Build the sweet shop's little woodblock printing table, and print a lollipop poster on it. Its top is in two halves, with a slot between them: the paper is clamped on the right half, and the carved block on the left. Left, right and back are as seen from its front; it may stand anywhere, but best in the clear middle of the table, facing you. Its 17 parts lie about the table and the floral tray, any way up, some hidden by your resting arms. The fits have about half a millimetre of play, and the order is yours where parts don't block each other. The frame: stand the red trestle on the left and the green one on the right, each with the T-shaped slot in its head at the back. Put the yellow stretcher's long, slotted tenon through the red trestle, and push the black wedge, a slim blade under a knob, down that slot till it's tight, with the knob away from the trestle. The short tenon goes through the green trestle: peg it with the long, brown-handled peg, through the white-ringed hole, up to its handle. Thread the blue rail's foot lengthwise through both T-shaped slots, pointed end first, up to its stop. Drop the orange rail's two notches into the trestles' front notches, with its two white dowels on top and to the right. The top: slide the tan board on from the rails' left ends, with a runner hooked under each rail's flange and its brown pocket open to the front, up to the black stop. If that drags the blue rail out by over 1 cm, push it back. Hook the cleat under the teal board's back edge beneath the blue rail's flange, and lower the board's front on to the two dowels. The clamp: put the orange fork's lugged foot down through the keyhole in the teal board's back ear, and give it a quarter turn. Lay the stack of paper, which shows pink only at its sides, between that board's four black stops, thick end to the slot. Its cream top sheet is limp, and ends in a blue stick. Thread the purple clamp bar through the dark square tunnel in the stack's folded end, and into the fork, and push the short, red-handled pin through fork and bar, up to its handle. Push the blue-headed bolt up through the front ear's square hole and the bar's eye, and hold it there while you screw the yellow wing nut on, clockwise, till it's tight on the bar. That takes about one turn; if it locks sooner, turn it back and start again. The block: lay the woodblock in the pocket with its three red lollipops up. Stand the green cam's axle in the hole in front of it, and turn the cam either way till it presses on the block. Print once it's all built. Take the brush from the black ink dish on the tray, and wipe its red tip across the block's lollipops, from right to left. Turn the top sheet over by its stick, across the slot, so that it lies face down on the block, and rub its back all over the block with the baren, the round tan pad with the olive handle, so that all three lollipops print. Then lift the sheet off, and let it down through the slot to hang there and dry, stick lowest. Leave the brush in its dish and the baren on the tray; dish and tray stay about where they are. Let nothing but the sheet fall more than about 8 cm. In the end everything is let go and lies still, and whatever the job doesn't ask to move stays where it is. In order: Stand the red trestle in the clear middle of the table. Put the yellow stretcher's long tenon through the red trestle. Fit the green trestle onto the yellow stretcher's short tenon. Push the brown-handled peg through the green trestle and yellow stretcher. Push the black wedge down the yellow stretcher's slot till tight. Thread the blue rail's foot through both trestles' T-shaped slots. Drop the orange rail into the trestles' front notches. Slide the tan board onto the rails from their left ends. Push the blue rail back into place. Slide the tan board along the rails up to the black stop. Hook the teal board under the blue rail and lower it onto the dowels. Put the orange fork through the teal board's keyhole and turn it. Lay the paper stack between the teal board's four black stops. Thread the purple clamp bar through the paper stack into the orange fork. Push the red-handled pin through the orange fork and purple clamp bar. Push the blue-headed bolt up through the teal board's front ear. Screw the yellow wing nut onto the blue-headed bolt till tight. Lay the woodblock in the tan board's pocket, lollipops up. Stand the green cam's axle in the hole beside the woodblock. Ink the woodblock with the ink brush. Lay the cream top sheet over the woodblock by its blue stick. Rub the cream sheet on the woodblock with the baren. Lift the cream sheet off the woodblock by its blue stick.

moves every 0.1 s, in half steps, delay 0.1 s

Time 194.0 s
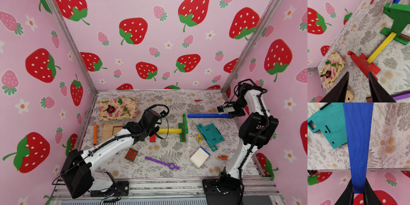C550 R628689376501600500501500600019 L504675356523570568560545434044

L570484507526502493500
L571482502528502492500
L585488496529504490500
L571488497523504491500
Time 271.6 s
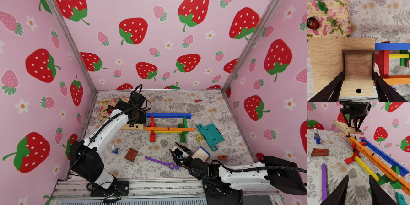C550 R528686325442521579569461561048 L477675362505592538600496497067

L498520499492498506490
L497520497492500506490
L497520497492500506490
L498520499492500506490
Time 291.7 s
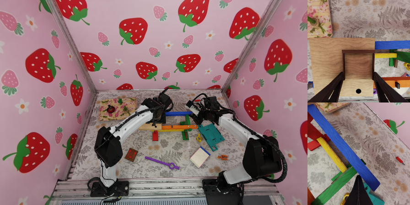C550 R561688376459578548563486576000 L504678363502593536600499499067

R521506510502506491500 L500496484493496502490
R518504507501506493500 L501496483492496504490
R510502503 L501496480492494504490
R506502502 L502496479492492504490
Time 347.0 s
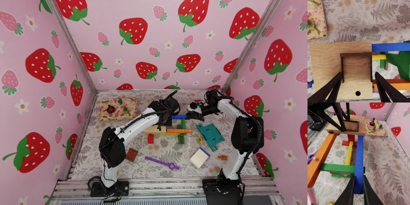C550 R554684373417556504498490600020 L512678360501593537600501493074

R502512491493500496490 L515498497
R502512491493502496490 L517498496
R502512491493502496490 L515496497
R502512491493502496490 L515498497
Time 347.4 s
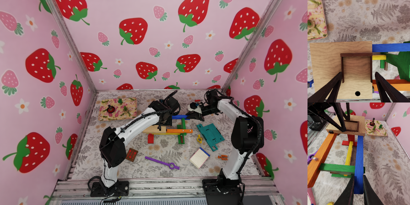C550 R554684373417556504498490600020 L512678360501593538600502495074

R502512491493500496490 L514496496
R502512491493500496490 L513496498
R502512491493500496490 L513496498
R502512491493502496490 L513496498
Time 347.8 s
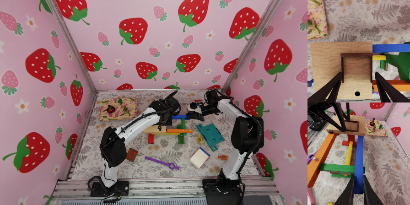C550 R554684373417556504498490599020 L512678360500593538600502495074

R502512491491502498490 L513496498
R502512491491502498490 L511496499
R502512491491502498490 L510498501
R502512491491502498490 L509498502
R502512491491502498490 L509498502
R502512491491502498490 L509498502
R502512491491502498490 L509498502
R502512491491502498490 L509498502
R502512491491502498490 L507498504
R502512491491502498490 L507498504
R502512491491502498490 L506498502
R502512491491502498490 L506498502
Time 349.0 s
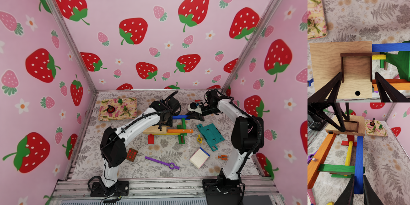C550 R554684373417556504498490599020 L512678359501593537600501495074

R502512491491502498490 L506498502
R502512491491502498490 L506498502
R502512491491502498490 L506498502
R502512491491502498490 L506498502
R502512491491502498490 L506498502
R502512491491502498490 L505498504
R502512491491502498540 L499492502
R502512491491502498540 L494488500
R498506493492502501531 L492476494
R494472510502504510500 L482468487
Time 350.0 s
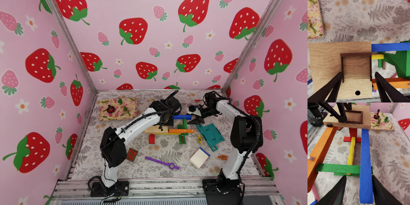C550 R555691369422563498496498600059 L515678359506593537600496494074

R490456518510504513500 L474464484502498507500
R490456518510504513500 L462470483500496513500
R491456516510504513500 L429486485498490524500
R493460515508504512500 L414488488495486530500
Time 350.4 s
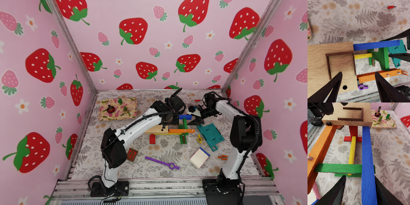C550 R555690370421561499497497600059 L524672358518590538598485488074

R495470512508502509500 L409488486497486531500
R496482507506502505500 L406486484496486533500
R499494504 L405492480494486535500
L405492480494486535500
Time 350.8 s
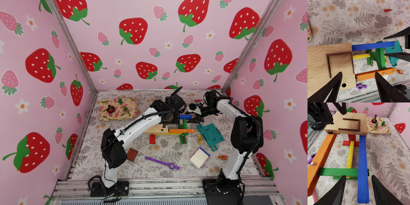C550 R553685372418558502498493600059 L524669358519590539598484488074

R503504500 L405496483494486535500
R503506497 L404500484494486535500
R501506496 L404502484494486535500
R501506496 L405504485494486535500
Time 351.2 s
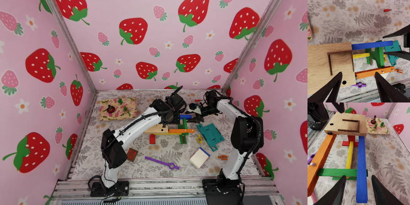C550 R553685372418558502498493600059 L524669357519590539598484488074

R501506496 L407504487494486535500
R501506496 L407502487494486535500
R503506497 L411502488496488533500
R501504498 L421500488497490529500
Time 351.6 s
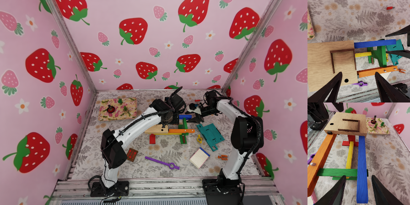C550 R553686371418558502498493600059 L521668356516591538599488489074

L434504491497490526500
L448512490496494523500
L465518489495496519500
L478516489494498513500
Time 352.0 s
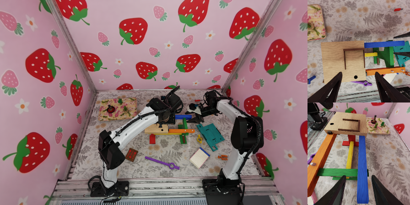C550 R553686371418558502498494600059 L515667356507591540600495493074

L488514490494500508500
L494514492495500506500
L498512496
L501510498
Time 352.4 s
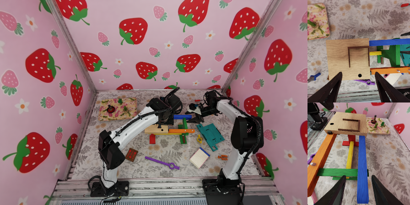C550 R553686371418558502498494600059 L513667355504592538600499493074

L503508500
L504508501
L504508501
L504508501
L504508501
L504506501
L504506501
L504504501
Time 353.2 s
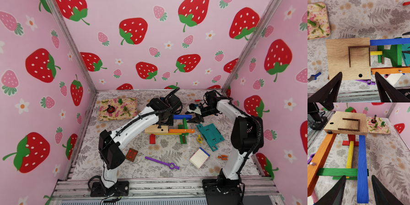C550 R554686371419558502498494600059 L513668355503593538600499494074

hold
hold
hold
hold
R520488498 L485496474506506505460
